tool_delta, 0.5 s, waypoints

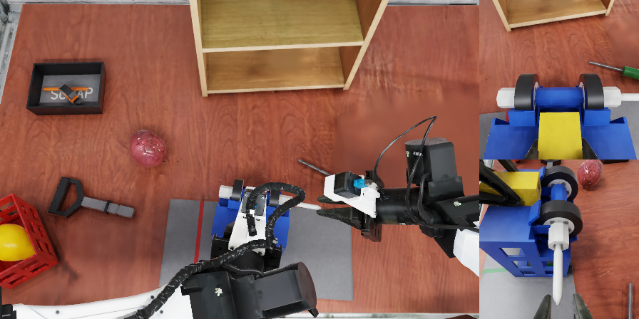R 147 727 208, -83 53 15, 17 -1 98, 19. L 21 708 173, 13 62 78, 99 0 -17, 30. Camera 855, 0 93 37, 100 0 0

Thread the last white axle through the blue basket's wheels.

R497496501501501501501 L500500500500500500470
